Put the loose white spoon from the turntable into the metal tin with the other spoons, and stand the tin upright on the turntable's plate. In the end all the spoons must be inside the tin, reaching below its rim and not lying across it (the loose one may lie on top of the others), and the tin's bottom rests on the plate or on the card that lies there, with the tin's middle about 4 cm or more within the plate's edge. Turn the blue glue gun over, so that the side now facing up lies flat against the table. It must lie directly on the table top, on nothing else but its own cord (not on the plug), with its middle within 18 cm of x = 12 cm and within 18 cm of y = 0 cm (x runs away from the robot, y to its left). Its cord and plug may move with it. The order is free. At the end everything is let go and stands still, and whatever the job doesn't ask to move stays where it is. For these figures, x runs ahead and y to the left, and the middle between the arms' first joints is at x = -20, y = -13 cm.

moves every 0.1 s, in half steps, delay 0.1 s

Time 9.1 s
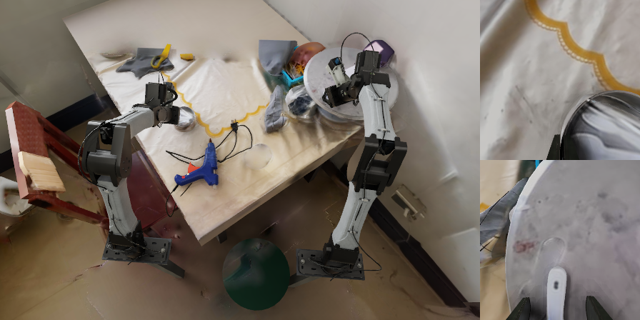C563 R580699418476582552591500542049 L435730419506580559599502487004

R501542476485504500500 L504502499
R501542476485504500500 L504502499
R501544476482504499500 L504502499500500500508
R501544476482504499500 L504502499
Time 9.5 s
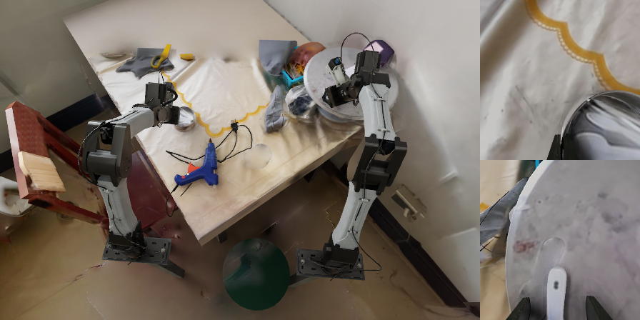C563 R580699418476582552591500542049 L435730419506580559599502487004

R501542476485504500500
R501542476485504500500
R501544476482504499500
R501544476482504499500
R501542476485504500500
R501542476485504500500
R501544476482504499460 L504488499499500498490
R501544476482504499460 L504474499
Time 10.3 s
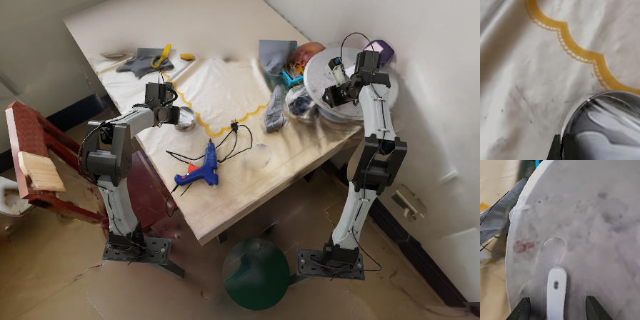C563 R580699418476582552591500542039 L435730419506580559599502487004

R501542476484504498472 L512434497
R504542477484506498480 L521394498502502499497
R504544477484506498480 L566368493508514499497
R504544477484506498480 L609346497518524497497
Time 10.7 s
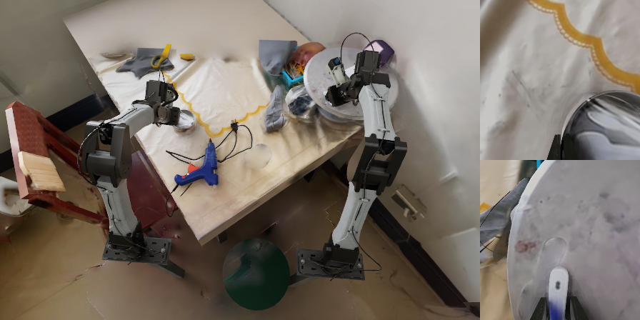C563 R579699418476582551591500542021 L436729414506586550599502486004

R504542477484506498490 L646346500527532493497
R504544477484506498490 L662358496529534491497
R504544477484506498490 L664386484524532490497
R504544477484506498490 L662404478520532492497
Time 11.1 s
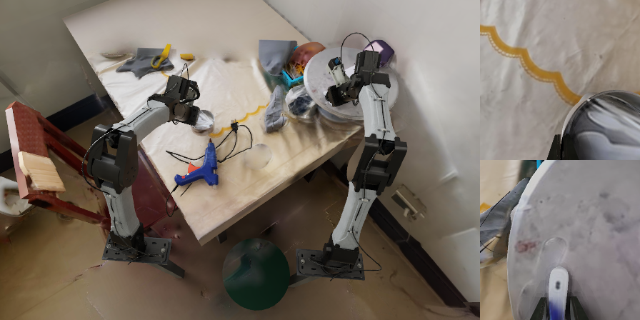C563 R579699418476582551591500542021 L460719409515586549595502468004

R504544477484506498490 L662416478520530490497
R504542477484506498490 L663428478517530489497
R504544477484506498490 L663454476513528490497
R504542477484506498490 L662474474510528492497
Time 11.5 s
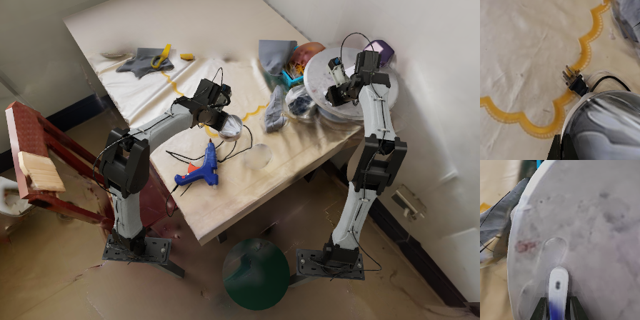C563 R579699418476582551591500542021 L487714401527584548585502448004

R504544477484506498490 L657482474508528493497
R504544477484506498490 L656478474509526490497
R504544477484506498490 L641478480511524489497
R504544477484506498490 L627480484511522489497
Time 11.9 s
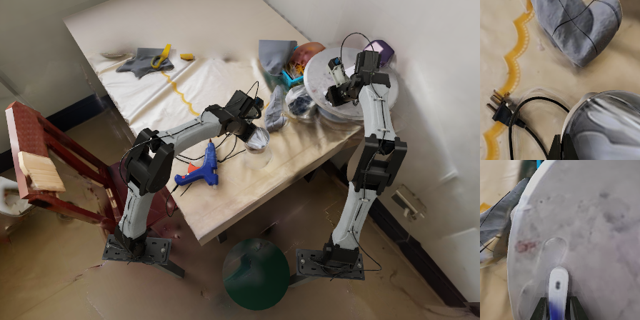C563 R579699418476582551591500542021 L512720393535584541574502433004

R504544477484506498490 L593494495509514490497
R504544477484506498490 L564506504509508490497
R504544477484506498490 L542502513510504487497
R504544477484506498490 L529498514508502488497
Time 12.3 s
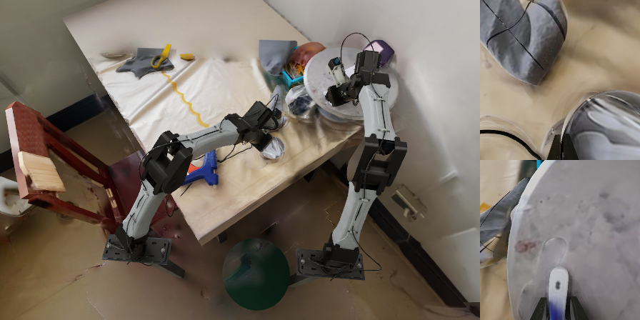C563 R579699418476582551591500542021 L525728390538584538569502427004

R504544477484506498490 L518500508507502491497
R504544477484506498490 L514514503504502494497
R504544477484506498490 L511516500
R504544477484506498490 L508516499
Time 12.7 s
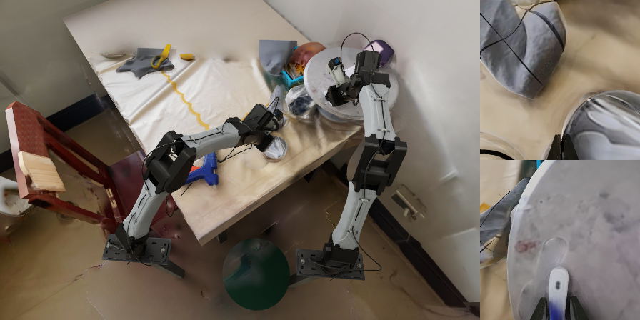C563 R579699418476582551591500542021 L527730392542581541569502427004

R504544477484506498490 L505514496
R504544477484506498490 L504516494
R504544477484506498490 L501516493
R504544477484506498490 L503516492
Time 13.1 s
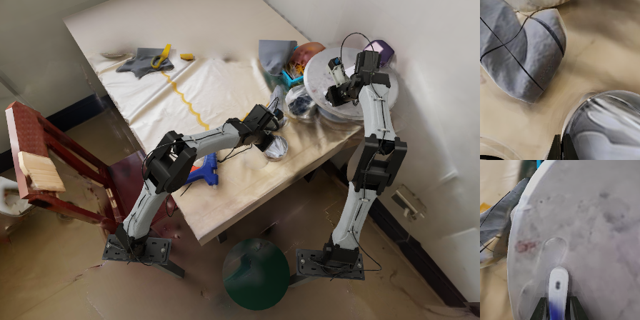C563 R579699418476582551591500542021 L528730392543580542569502427004

R504544477484506498490 L501516493
R504544477484506498490 L501516493
R504544477484506498490 L503516492
R504544477484506498490 L501516493
R504544477484506498506 L505506496496502501540
R504544477484506498500 L508496499496502501540
R504542477484506498500 L514460507498502501540
R504544477484506498500 L523422519503502497540
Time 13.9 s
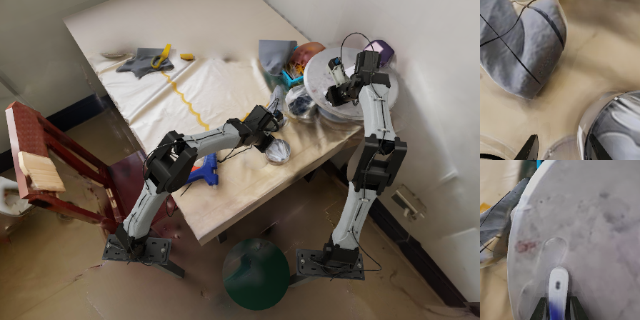C563 R579699418476582551591500542021 L527731391540582540569502427046

R504544477484506498500 L515376516509502490531
R504544477484506498500 L504334511517502483512
R504530477484506498500 L460354492506480487500
R504518477484506498500 L426364482496458491500
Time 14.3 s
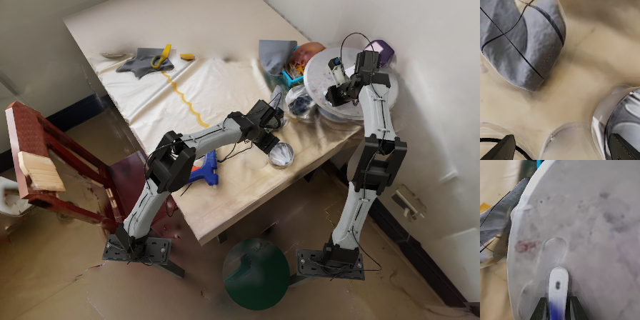C563 R579699418476582551591500542021 L525726390537585537569502427082

R501480476485506495500 L391400470487438494500
R501444482489508494500 L371444468480426499500
R465436462500512496500 L360472468477422503500
R430442438507516497500 L361478470480420504500
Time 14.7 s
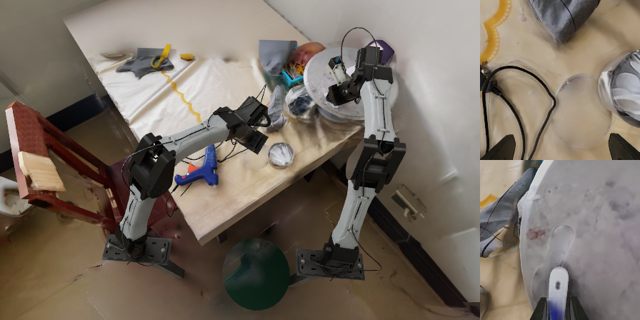C563 R578695414477586546591502541021 L509719381523591534584499446082

R398476396504518500500 L376470474484426502500
R390484382509522501500 L388464478487432501500
R402520380507524501500 L405462484493440499500
R418556386503526501500 L417466486495446498500
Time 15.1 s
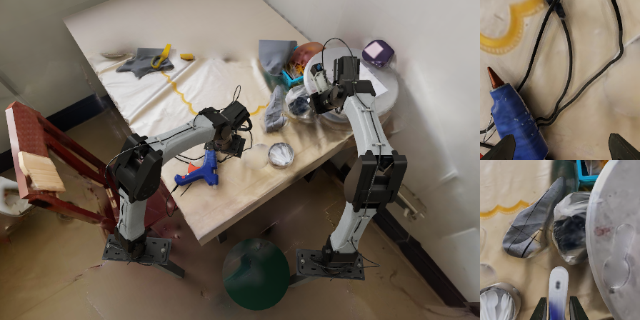C563 R559692402477582552592500540021 L488722374503597523598502478082

R436582399496526500500 L434466490499456498500
R446588408496526500500 L446466494501462497500
R461572423499526498500 L461464499503472497500
R468558431502524499500 L471462503505478496500
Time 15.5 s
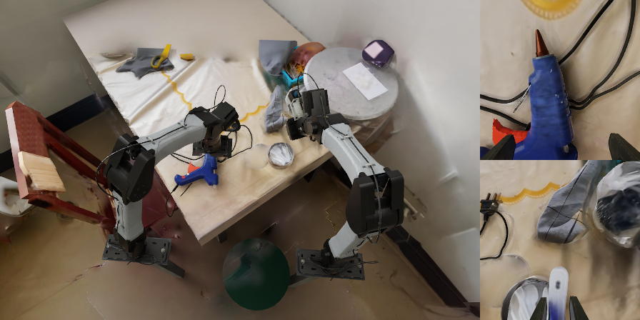C563 R543706387478582553593501536021 L478723371496599516600504498082

R482540445504522499500 L483462507509486494500
R490532452504520499500 L490462508510490494500
R501518465504518499500 L493460509510492494500
R506510472504516499500 L493460509510494494500
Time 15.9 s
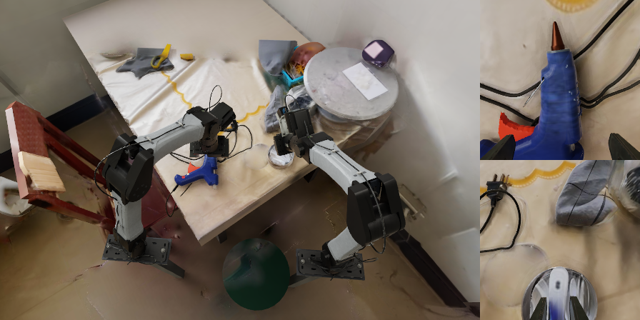C563 R536714380480581555595501532021 L475723370494599514600505503082

R514500481504514499500 L493460509510494494500
R516494485503512497500 L493460509510494494500
R516492487503510497500 L494458511510494494500
R516492487504510499500 L494460511510494494500
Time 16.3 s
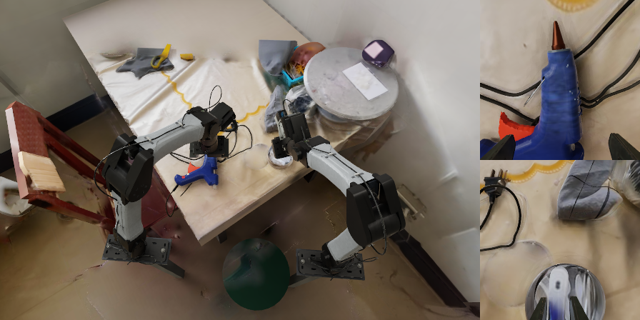C563 R535716379482581555596501529021 L475723370494599514600505503082

R516492487504508499500 L496460510510494494500
R516492487504508499500 L496460510510494494500
R516492487503508497500 L496458510510494494500
R516492487503508497500 L496460510510494494500
R514492488504508499500 L496460510510494494500
R514492488504508499500 L496460512510494494500
R514492486504508499500 L496460510510494494500
R514492486503508497500 L496460510510494494500
R514492486503508497500 L496460510510494494500
R516492487504508499500 L496458512510494494500
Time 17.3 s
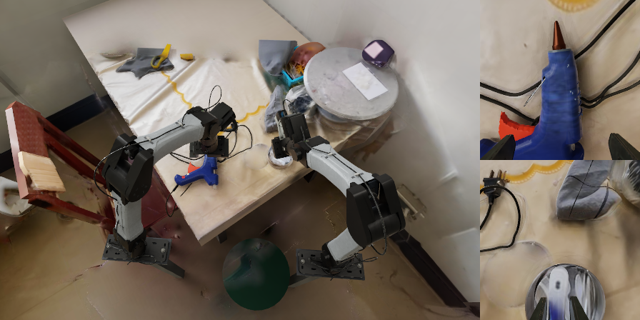C563 R535716379482581556596501529021 L475723370494599514600505503082

R516492487504508499500 L496460510510496494500
R516492487504508499500 L498464512510496494500
R516492487504508499500 L497470510509496494500
R516492487504508499500 L497472510507496497500
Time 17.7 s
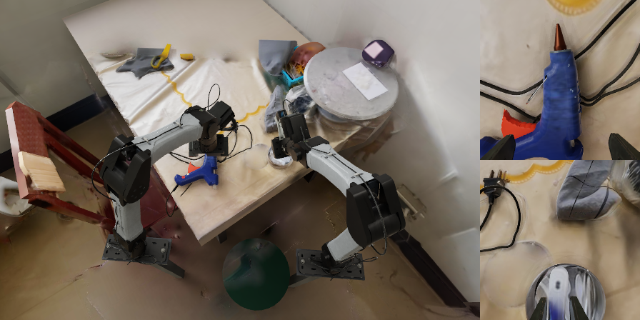C563 R535716379483581556596501529021 L475722370495599515600504504082

R516492487503508497500 L497474508507496497500
R512492491501506497500 L497474510509496494500
R509498494 L497474510509496496500
R506502493 L495474509507496497500
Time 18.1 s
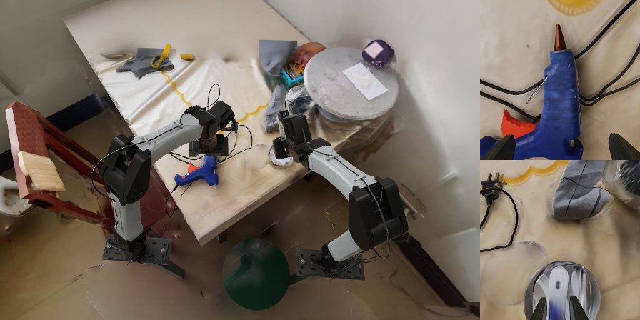C563 R537715378484580557596500527021 L475721370495599515600504504082

R506502493 L495474509507496497500
R506502493 L497474508507498497500
R506502493 L497474508507498497500
R506512493 L497474508507496497500
R508522493 L497474508507496497500
R509536494499504498500 L497474510507496497500
R507546497 L497474510507498497500
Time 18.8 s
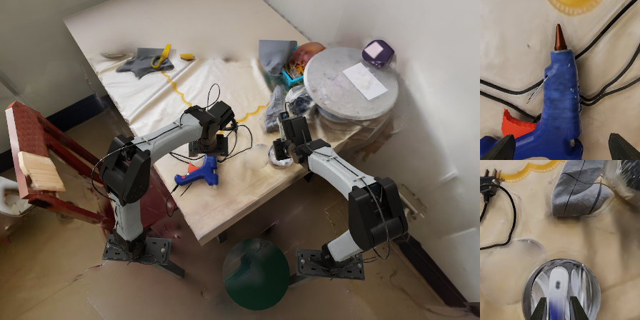C563 R537716377484580557597500526021 L475721370495599515600504505082

R509548496 L497474510507498497500
R509552494495504498500 L498474512509498496500
R507556495492502497500 L498474512509496494500
R507558495492502497500 L497474510507496497500
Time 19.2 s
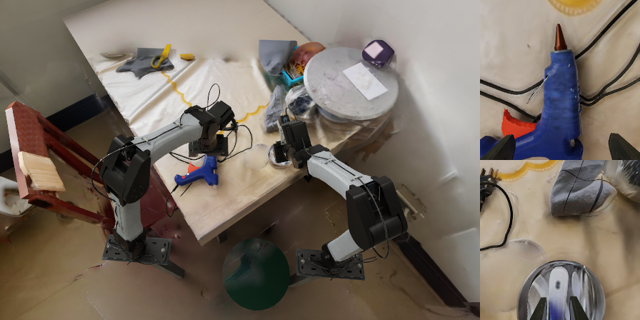C563 R537720378484579560597500525021 L475721370495599515600504505082

R507552495492502497500 L497474508507496497500
R507546495492502497500 L497474508507498497500
R507534495494502496500 L497474510507498497500
R507530495494502496500 L497474510507498497500
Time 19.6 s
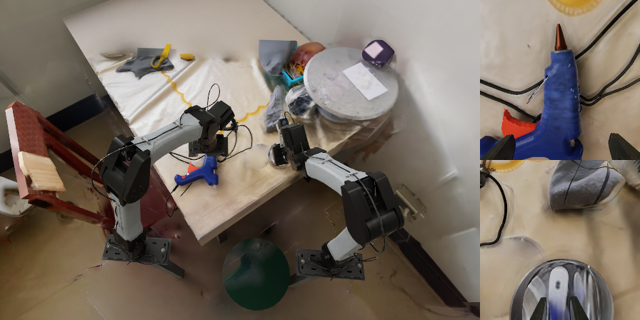C563 R537724378484579559597500525021 L475721370495599515600504505082

R507526495495502498500 L497474510507498497500
R507524495495502498500 L497474510507496497500
R507526495494502496500 L497474510507496497500
R507524495494502496500 L497474510509498494500
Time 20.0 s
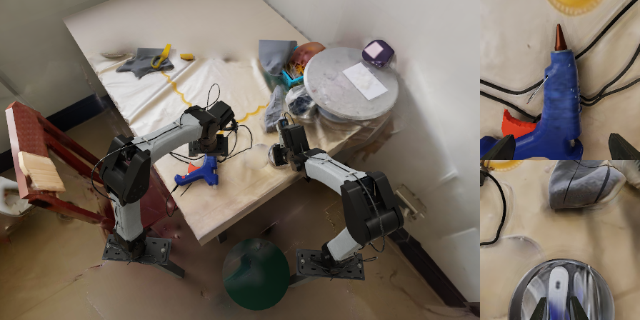C563 R537725378484579559597500525021 L475721370495599516600504505082

R507524495495502498500 L497474510509498496500
R507524495495502498500 L497474508507498497500
R505524496492502497500 L497476508507496497500
R505522496494502496500 L497476508507496497500
R505522496495502498500 L497476508507498497500
R506522498495502498500 L497476508507498497500
R505522496495502498500 L497476508507498497500
R505522496495502498500 L497476508507498497500
R505522496495502498500 L497476508507496497500
R505522496495502498500 L497476508507496497500
R505522496495502498500 L497476508507498497500
R505520496495502498500 L497476508507498497500
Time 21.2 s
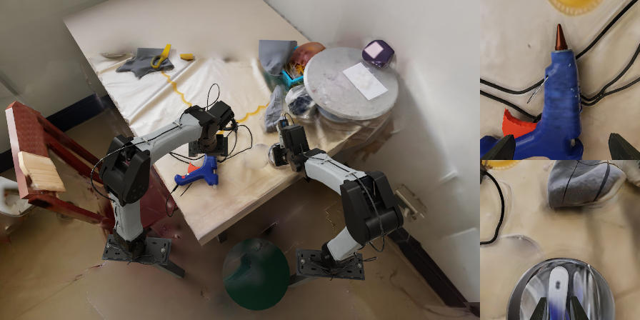C563 R537726377485579559597500525021 L475721370495599516600504505082

R504512499 L497476508507498497500
R502504499 L497476508507498497500
L497476508507496497500
L497476508507496497500
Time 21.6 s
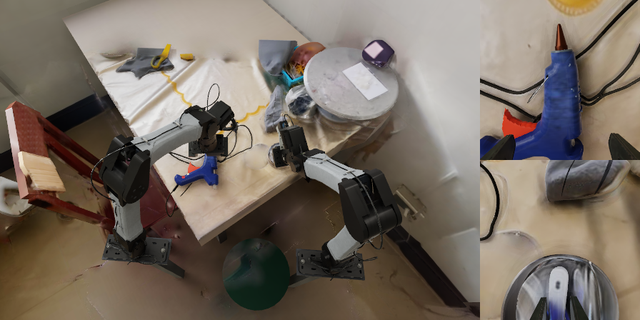C563 R538727377485580558597500524021 L475721370495599516600504505082

L497476508507498497500
L497476508507498497500
L497476508507498497500
R500502500499500498514 L497476508507496497500
R501502502499500498509 L497476508507496497500
L497476508507498497500
L497476508507498497500
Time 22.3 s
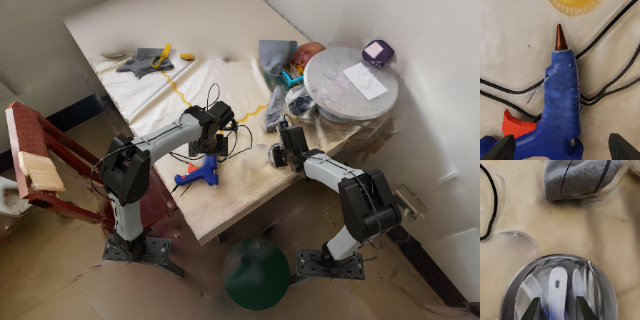C563 R538728377486580558597500524031 L475721370495599516600504505082

L497476508507498497500
L497476508507498497500
L497476508507498497500
R499484503 L497476508507498497500
R498468505 L497476508507496497500
R504436516 L497476508507496497500
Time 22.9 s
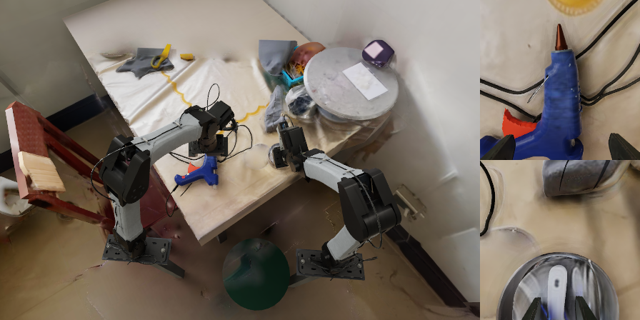C563 R538729376487582556597499524031 L475721370495599516600504505082

R511404528508498503500 L497478508506498498500
R538408535513498506500 L499482507
R559422535516498509500 L499482507506498498500
R556460523513496506500 L499482509506498498500
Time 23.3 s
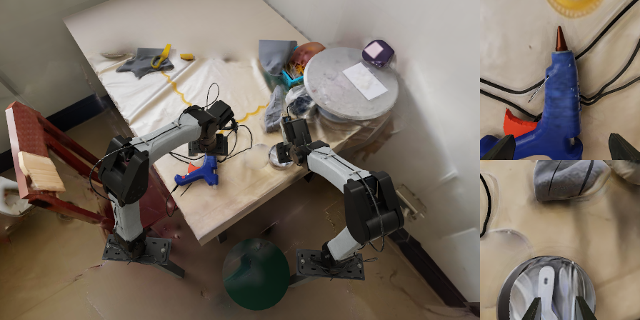C563 R543722378490583554598498522031 L475720370496599516600504505082

R538486513509492505500 L499482509506498498500
R514508503506490504500 L499482509506498498500
R505526496504492505500 L499482509506498498500
R500536494501492504500 L499482507506498498500
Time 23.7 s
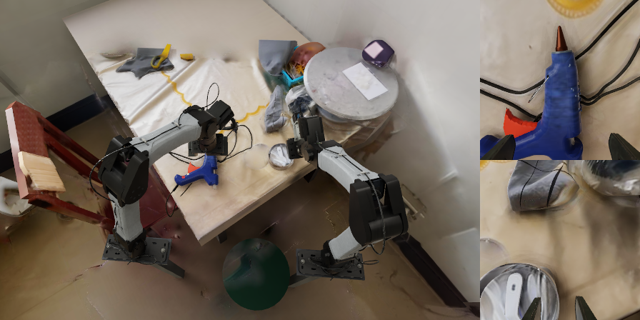C563 R549721381489581557598498521031 L475720370496599517600504505082

R501544493499494503500 L499484507506498498500
R501542493 L499484507505498496500
R503536492 L499486507
R503520497 L498488505
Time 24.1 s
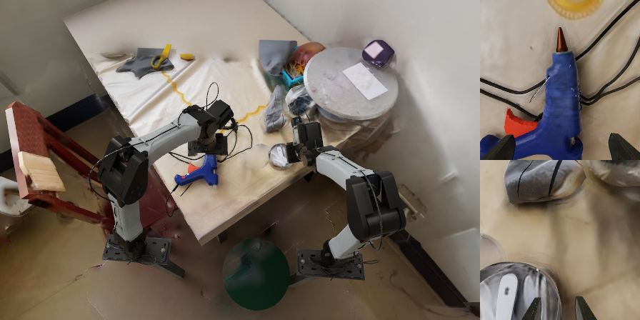C563 R549727380488581558597499523031 L474720371496598517600503505082

R503512497 L500488504
R503506497 L501488504
R503506497 L501488504
R503506497 L501488504
R503506497 L501488504
R503506497 L501488504
R503506497 L501490504
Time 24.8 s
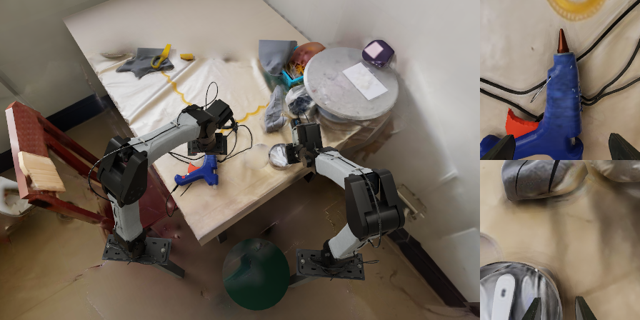C563 R549728380487581558597499523031 L474719371496598517600503505082

R503506497 L501492504
R501504497 L501496502
R501502497 L501496502
hold
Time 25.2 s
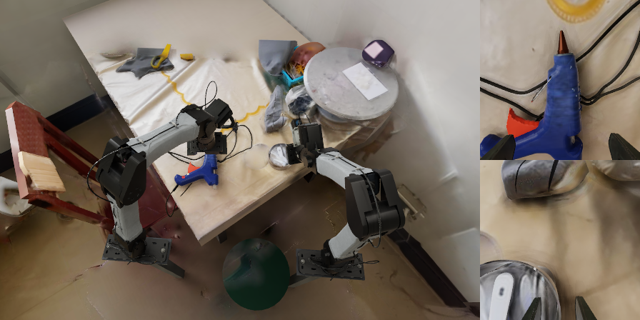C563 R549729380486581558597500524031 L474719371496598518600503506082

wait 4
R499502498500500500495
R499502498500500500495
R502500499500500500495
R502500499500500500495
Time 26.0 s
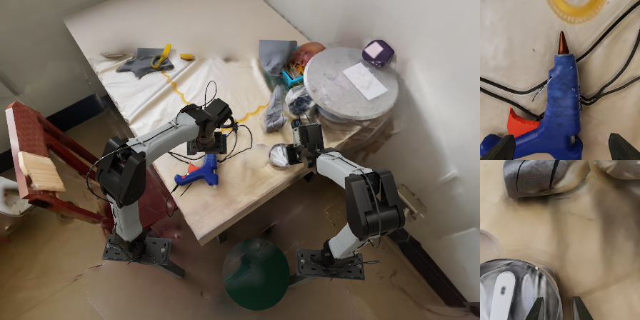C563 R549729380485581557597500525026 L474718371497598518600502506082

R502500499502502499495
R502500499501502497495
R504500500501502497495
R503498501499502498495
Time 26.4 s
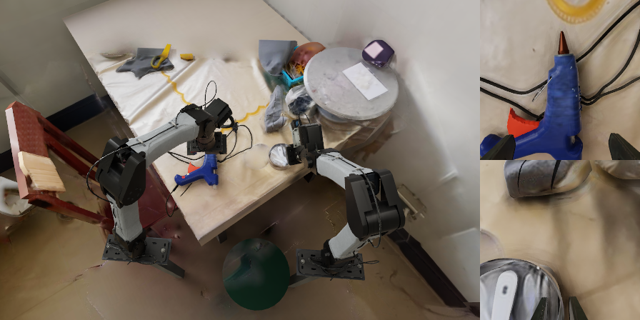C563 R549729380485580557597501525019 L474718371497598518600502506082

R502498499499502498495
R502498499499502498495
R503498501499502498495
R503498501500502500495
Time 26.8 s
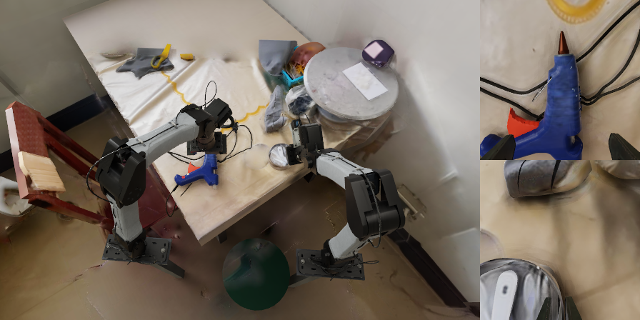C563 R549729380485581557597501525012 L474718371497598518600502506082

R501498502502502499495
R501498502502502499495
R503498501501502497495
R503498501501502497495
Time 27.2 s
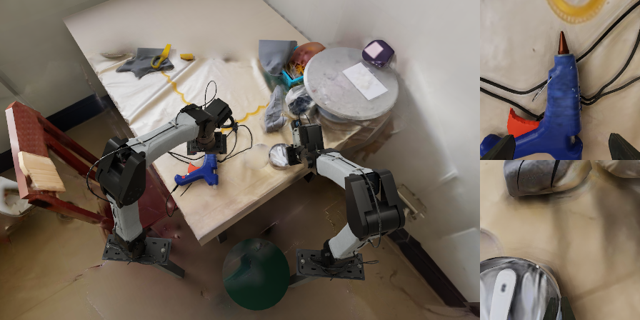C563 R549729380485581557597501525006 L474718371497598518600502506082

R503498501501502497495
R501498502500502500508
hold
hold
hold
